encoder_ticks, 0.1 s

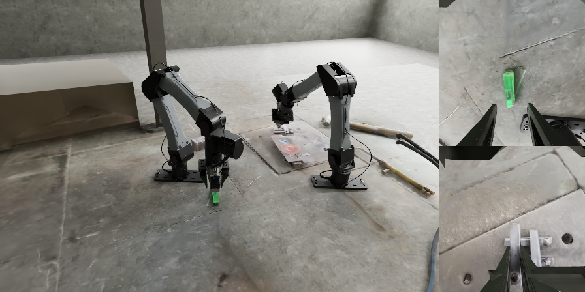R joints 29 107 67 -17 13 22, 412 -125 43, 56 5 -82, 6 -100 -2, 17. L joints -124 69 42 -60 4 48, -110 166 53, -8 0 -100, -14 99 1, 49. Camera -862 96 675, 85 6 -52, 7 -100 0
2381,3271,2805,1856,2199,2300,17,637,2832,2520,1364,2089,2590,49

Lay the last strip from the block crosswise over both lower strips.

2385,3303,2809,1845,2203,2295,0,637,2832,2520,1364,2089,2590,49
